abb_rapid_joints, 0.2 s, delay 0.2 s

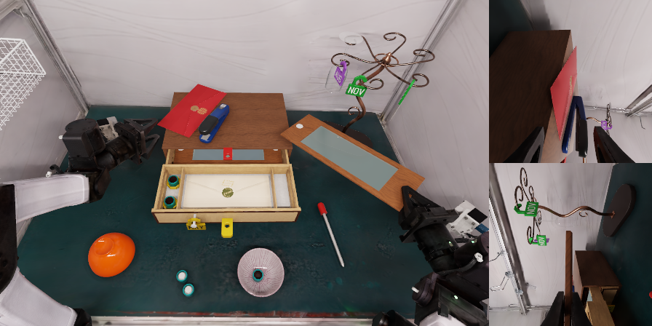R joints -37 33 15 13 -43 84, 266 -365 218, 99 8 -8, -7 -6 -100, 6. L joints 2 99 49 37 33 -80, 476 223 179, 83 -52 -20, 15 -13 98, 48. Camera -20 -4 688, 61 -3 -79, 0 -100 3
T_ROB_R: MoveAbsJ [-37.2,33.3,14.7,13.3,-43.0,83.9], vmax, fine, tool0;
T_ROB_R: g_MoveTo 5.9;
T_ROB_L: MoveAbsJ [1.6,98.9,48.7,37.5,33.0,-80.5], vmax, fine, tool0;
T_ROB_L: g_MoveTo 47.9;

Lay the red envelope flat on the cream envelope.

T_ROB_R: g_MoveTo 0.0;
T_ROB_L: MoveAbsJ [0.2,111.1,44.5,65.3,23.9,-88.9], vmax, fine, tool0;
